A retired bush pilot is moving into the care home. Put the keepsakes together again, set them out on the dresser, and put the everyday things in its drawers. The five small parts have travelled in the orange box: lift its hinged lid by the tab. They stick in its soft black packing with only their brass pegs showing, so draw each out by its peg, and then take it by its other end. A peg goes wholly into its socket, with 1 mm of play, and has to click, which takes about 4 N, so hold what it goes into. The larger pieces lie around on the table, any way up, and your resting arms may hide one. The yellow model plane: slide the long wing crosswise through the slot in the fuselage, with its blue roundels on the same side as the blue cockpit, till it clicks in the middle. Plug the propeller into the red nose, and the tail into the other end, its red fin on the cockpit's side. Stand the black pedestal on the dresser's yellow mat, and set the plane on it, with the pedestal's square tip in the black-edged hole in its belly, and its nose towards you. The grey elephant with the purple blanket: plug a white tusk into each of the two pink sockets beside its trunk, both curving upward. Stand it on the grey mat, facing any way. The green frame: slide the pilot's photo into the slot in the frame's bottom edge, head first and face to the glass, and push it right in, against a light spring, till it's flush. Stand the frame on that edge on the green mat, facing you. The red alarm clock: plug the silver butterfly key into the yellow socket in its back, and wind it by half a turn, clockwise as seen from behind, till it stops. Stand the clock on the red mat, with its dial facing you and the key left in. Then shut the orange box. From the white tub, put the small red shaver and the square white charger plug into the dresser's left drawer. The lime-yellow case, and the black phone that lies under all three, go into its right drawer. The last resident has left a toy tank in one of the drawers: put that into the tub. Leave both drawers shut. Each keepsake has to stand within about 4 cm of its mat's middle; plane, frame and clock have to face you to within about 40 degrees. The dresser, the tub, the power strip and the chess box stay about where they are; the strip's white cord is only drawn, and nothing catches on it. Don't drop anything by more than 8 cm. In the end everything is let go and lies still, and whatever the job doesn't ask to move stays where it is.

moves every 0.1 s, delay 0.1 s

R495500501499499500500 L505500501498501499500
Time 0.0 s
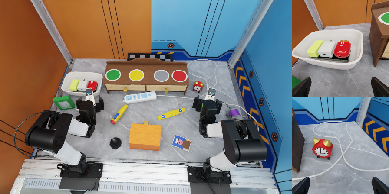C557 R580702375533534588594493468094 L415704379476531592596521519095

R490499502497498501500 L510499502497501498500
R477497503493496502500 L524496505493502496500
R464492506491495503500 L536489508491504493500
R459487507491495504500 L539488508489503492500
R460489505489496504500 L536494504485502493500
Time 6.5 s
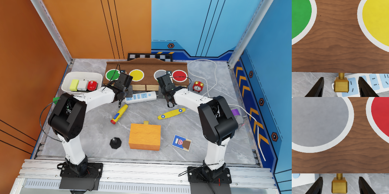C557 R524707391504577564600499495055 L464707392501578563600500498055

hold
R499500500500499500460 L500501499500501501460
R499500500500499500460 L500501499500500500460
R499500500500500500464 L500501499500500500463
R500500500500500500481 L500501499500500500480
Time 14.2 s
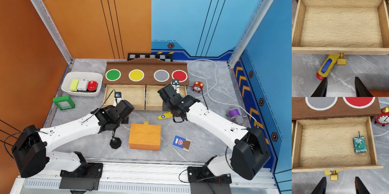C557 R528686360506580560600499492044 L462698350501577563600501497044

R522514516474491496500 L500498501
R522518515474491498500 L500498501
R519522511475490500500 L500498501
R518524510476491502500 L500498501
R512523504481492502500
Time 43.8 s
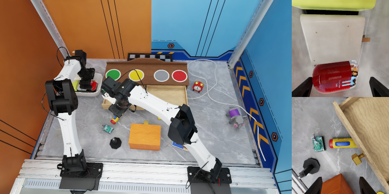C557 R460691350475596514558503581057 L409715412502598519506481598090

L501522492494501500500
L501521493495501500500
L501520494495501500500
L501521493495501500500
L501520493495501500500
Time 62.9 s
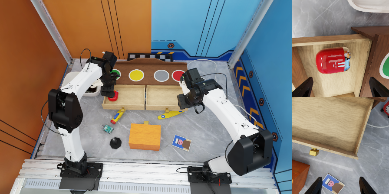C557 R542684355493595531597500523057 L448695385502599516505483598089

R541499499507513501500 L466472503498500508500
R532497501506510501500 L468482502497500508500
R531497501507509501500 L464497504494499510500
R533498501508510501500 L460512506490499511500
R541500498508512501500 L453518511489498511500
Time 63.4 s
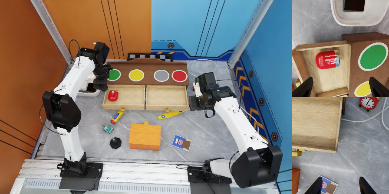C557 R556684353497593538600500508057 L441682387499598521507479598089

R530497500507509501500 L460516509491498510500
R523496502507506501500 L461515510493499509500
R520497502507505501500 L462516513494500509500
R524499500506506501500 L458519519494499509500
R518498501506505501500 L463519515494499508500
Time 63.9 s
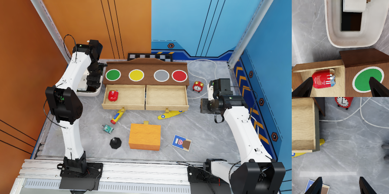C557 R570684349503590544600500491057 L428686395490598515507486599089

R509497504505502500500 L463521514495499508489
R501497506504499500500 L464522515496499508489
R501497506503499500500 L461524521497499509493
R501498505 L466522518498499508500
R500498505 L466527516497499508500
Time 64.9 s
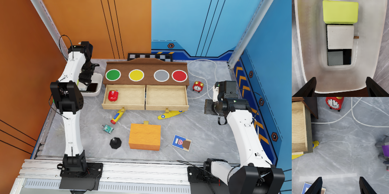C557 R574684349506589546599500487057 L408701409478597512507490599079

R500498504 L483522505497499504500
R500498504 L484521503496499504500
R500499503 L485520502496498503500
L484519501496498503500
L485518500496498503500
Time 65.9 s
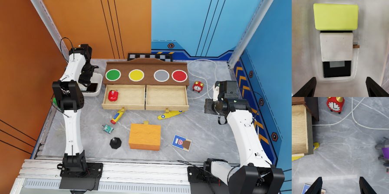C557 R574684350505588548599501488057 L405708411477597509508492599079

L488513497496498503500
L489513497496498503500
L489513497496498503500
L489512497496498503500
L489512497497498503500
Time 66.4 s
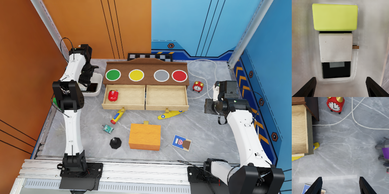C557 R574684350505588548599501488057 L404708412477597510508492599079

L489511496497498503500
L489512496496498502500
L489511496496498502500
L489510496496498502500
L489511495496498502500
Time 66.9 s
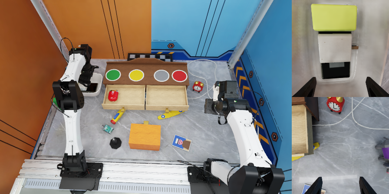C557 R574684350505588548599501488057 L404708412477597510508492599079

L490512495496498502500
L490513494496498502500
L490513494496498502500
L490513495496498502500
L490511496496498502500
L490510496496498502500
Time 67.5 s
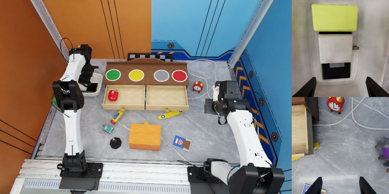C557 R574684350505588548599501488057 L404708412477597510508492599079

L490510496497498502500
L490511495496498502500
L490512495496498502500
L490512495496498502500
L490511495496498502500
L490512495496498502500
L489513495495498502500
L488515495495498502500
L487517495494498502500
L486519494493498502500
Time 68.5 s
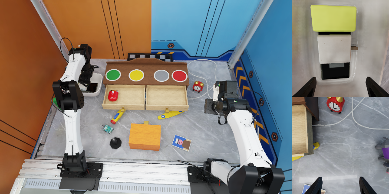C557 R574684350505588548599501488057 L404708412477597510508492599079

L485520494493498502500
L485520492492499502500
L486517492493499502500
L487515493494499502500
L488514493494498502500
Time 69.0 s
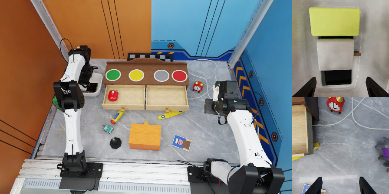C557 R574684350505588548599501488057 L402711412477597507508495600079

L489513494494498502500
L490513494494498502500
L490513492494498502500
L490513491494498502500
L490512492495498502500
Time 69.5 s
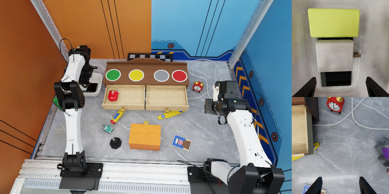C557 R574684350505588548599501488057 L401712413477597506508496600079

L491512492495498502500
L490512492495498502500
L491512492495498502500
L490512492495498502500
L490512492495498502500
L490512492495498502500
L490512492495498502500
L490512492495498502500
L491512493495498502500
L494511493496499502500
L498508496497500501500
L500503498
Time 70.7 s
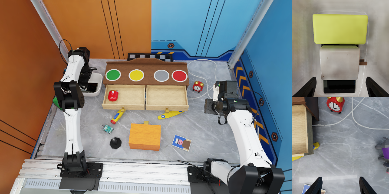C557 R574684350505588548599501488057 L399715411475597502506500600079

L500498502
L500498502
L500498502
L500498502
L500498502
L500498502
L500498502
L501498502
L500500502
L500503502
L498507502
L498510501
L497510502
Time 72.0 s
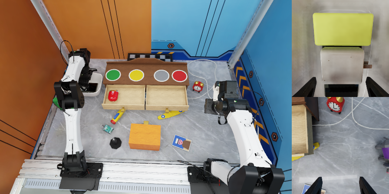C557 R574684350505588548599501488057 L399717410475597501507501600079

L496508503
L496506504
L496507502
L496506502
L497503502
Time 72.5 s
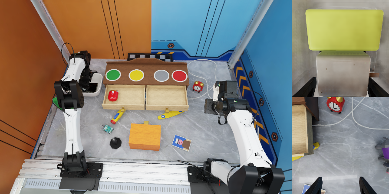C557 R574684350505588548599501488057 L398721410475597500507502600079

L498499503
L498498502
L499498501
L499498501
L499498500
L499498500
L499498500
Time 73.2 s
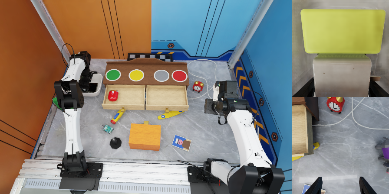C557 R574684350505588548599501488057 L398722410475597501507501600079

L499497501
L499496501
L499496501
L499496501
L499496501
L499496501
L499496501
L499496501
L499496501
L499496501
L500496501
L500496501
L500496501
L500496501
L500497501
L500497501
L500497501
L500497500
L500497500
L500497500501500500460
L500496501501500500460
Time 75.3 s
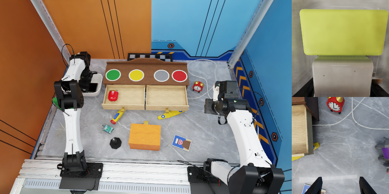C557 R574684350505588548599501488057 L397722410475597501507501600079

L500498500500500500460
L500500500500500500460
L500499500500500500460
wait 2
L500498500
L500497500
L500488501502500500490
L500478501504500501490
L500466501506500501490
L500453501508500501490
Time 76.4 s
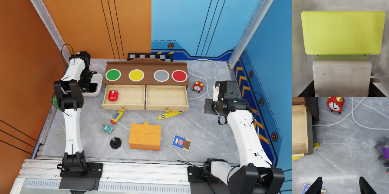C557 R574684350505588548599501488057 L397721410475597501507501600069

L504441502510501502490
L508435500510503502490
L524434494507509501490
L537436488504515501490
L553440481502521501490
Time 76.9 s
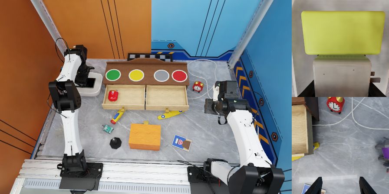C557 R574684350505588548599501488057 L398708410474596508508494600069

L562443476500525500490
L557454474498524500490
L548463477498522500490
L538473479498519499490
L537478479498520499490
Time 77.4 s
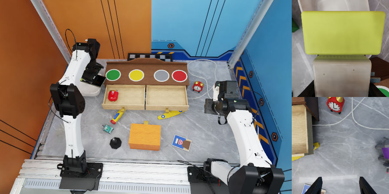C557 R574684350505588548599501488057 L420689401477596514538495592069

L539478480499521499490
L536477483500519499490
L542476484502520498490
L543476483502521498490
L536478484502518498490
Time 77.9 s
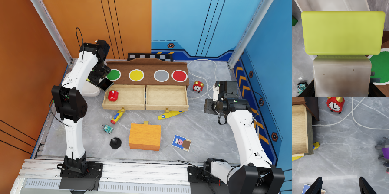C557 R574684350505588548599501488057 L431686394479597514556500583069

L538478485504519498490
L540478485505520498490
L535481487505518498490
L540483489506520497490
L542488490506521497490
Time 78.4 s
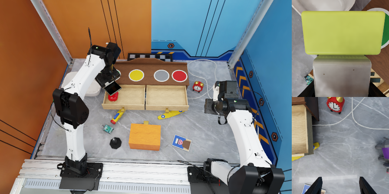C557 R574684350505588548599501488057 L446681385483597518576501565069

L537490493505518497490
L540498496505518497490
L541504498505518496490
L540509498504518497490
L540513499503518497490
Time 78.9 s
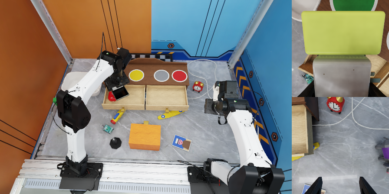C557 R574684350505588548599501488057 L458685380487597520589503546069

L540516501504517497490
L538524502503516497490
L529518503502511497490
L524520505502508496490
L520522507503506497490
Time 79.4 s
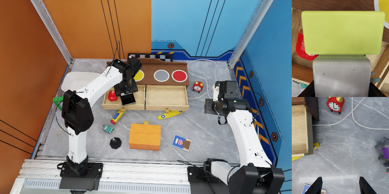C557 R574684350505588548599501488057 L468693377490597521596503529069

L518527505502505497490
L516523504501505498490
L515526504500504498490
L515530503499504498490
L515533503499504498490
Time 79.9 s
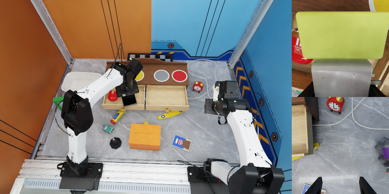C557 R574684350505588548599501488057 L469695378492597524596502527069

L515536503498503498490
L515539503498503499490
L515541503497503499490
L515541502497503499490
L515544502496503499490
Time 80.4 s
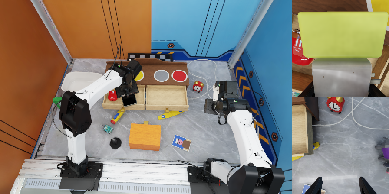C557 R574684350505588548599501488057 L469695378493596526597500526069

L514546502495503499490
L514546501494503499490
L513546501494502499490
L513546500493502499490
L513546500493502499490
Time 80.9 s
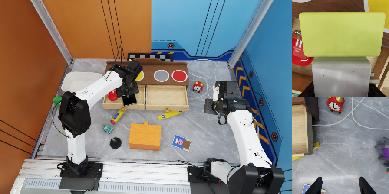C557 R574684350505588548599501488057 L469695379493595529597500525069

L513546500493502499490
L513546499493502499490
L513546499493502499490
L513546499492502499490
L513547499492502499490
L513548499492502499490
L513551499492502499490
L513554499492502499490
L513554499492502499490
L513557499492502499490
L514560499492502499490
L500500500500500500490
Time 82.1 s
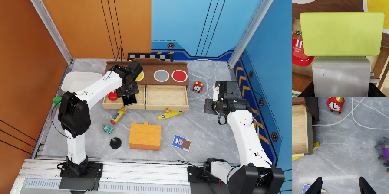C557 R574684350505588548599501488057 L469695379492595531597500525069

L500500500
L501502499
L502502500
L502502500499500499517
L503502500499500499517
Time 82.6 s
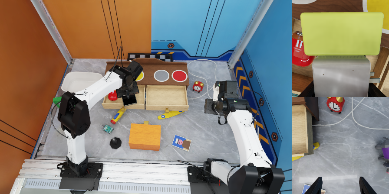C557 R574684350505588548599501488057 L469695379492594532597500525069

L503502500499500499516
L503502500
L503502501
L503502501
L503502501
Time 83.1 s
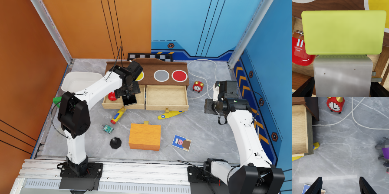C557 R574684350505588548599501488057 L469695378491595531597500525084

L503502501
L503502501
L503503501
L503504501
L503506501
L503508501
L503508501
L503508501
L502508500
L502508500
L502508500
L502507500
L502507500
L502507500
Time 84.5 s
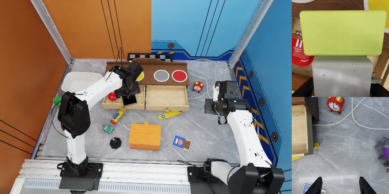C557 R574684350505588548599501488057 L469695378492595532597500525084

L502506500
L502506500
L502506500
L502506500
L502506500
L501505500
L501504499
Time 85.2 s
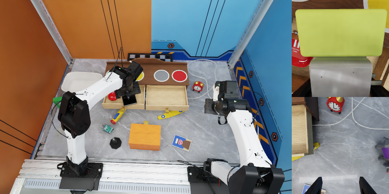C557 R574684350505588548599501488057 L470696379492595531597499525084

hold
hold
hold
hold
L500500500500500500460
L500500500500500500460
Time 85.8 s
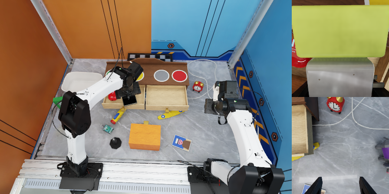C557 R574684350505588548599501488057 L470697378492595531597500525080

L500500500500500500460
L500500500500500500460
L500500500500500500460
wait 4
L500498500
L500497500
L501491500499500500490
L502485500497500501490
L502480500497500501490
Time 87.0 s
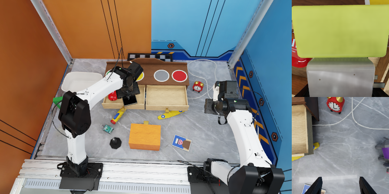C557 R574684350505588548599501488057 L470697378492595530597500525075

L502477500
L501478499500501500490
L501480501501502500490
L505483502502508499490
L509485503503513499490
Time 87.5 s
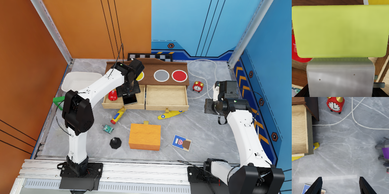C557 R574684350505588548599501488057 L470694377491597524597503524075

L513486503503519499490
L515485504504523499490
L518485505505525498490
L519485505505526498490
L520485505505527497490
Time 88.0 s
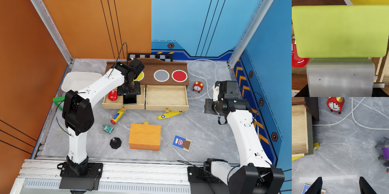C557 R574684350505588548599501488057 L473695377496597523600504504075

L521484504505528497490
L522484504506528497490
L523484504506528497490
L524484505506528496490
L524484505506528496490
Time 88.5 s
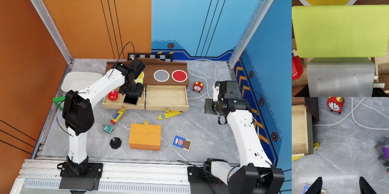C557 R574684350505588548599501488057 L477695377503597522596503474075

L525484506506528496490
L526484507506528496490
L527484509506528495490
L528483509506529495490
L528482507505529495490
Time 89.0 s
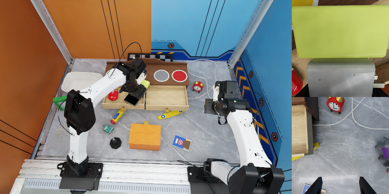C557 R574684350505588548599501488057 L481695377510598519584502446075

L528482506505529495490
L528482504505529495490
L527482503504529495490
L527482502504529495490
L527483502503529495490
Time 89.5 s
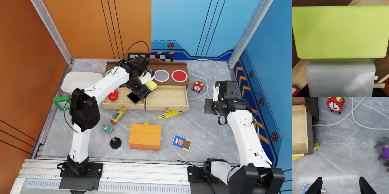C557 R574684350505588548599501488057 L487695379517597515564501423075

L527483501503529495490
L527482500503529494490
L527483498503529494490
L527484497502529494490
L527486497502529493490
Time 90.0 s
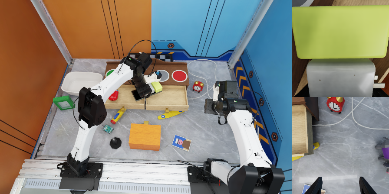C557 R574684350505588548599501488057 L493695381521597509538500407075

L527488496502529492490
L525490494502528490490
L525490494502527488490
L530492494502522486490
L534491496502517485490
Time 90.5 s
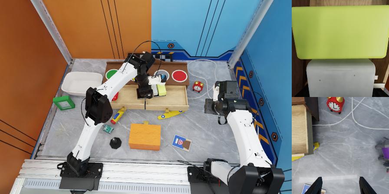C557 R574684350505588548599501488057 L499698381527596501509498400075

L533488498503512486490
L533487499504509487490
L532485499504507487490
L531483499504505488490
L529484499503504488490
